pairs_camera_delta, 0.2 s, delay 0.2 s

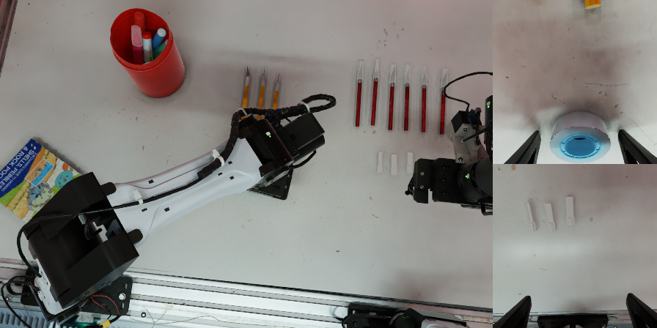R 328 45 636, 0 20 98, 99 11 -2, 92. L 20 30 735, -1 19 98, 97 25 -4, 74. Camera 746, 0 -18 -98

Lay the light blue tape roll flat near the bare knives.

R: position x=+0 y=+0 z=+0 rotation rx=-0.1 ry=+0.0 rz=+0.0 grip=+1 | L: position x=-5 y=-4 z=-20 rotation rx=+0.4 ry=-0.4 rz=+0.0 grip=+1
